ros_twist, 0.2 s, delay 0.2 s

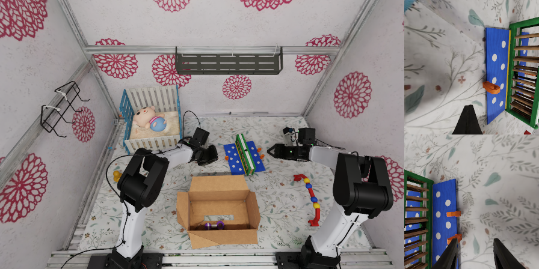R 451 -292 48, 54 40 -74, 10 -90 -42, 45. L 422 -6 38, 29 -56 -77, 6 -80 60, 0. Camera -57 52 803, 64 1 -77, -1 -100 -1

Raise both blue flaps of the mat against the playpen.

right_twist: {linear: {x: -0.007, y: 0.014, z: -0.037}, angular: {x: 0.07, y: 0.03, z: 0.00}}
right_gripper: {position: 0.046}
left_twist: {linear: {x: 0.002, y: -0.029, z: -0.018}, angular: {x: -0.03, y: 0.02, z: 0.00}}
left_gripper: {position: 0.000}
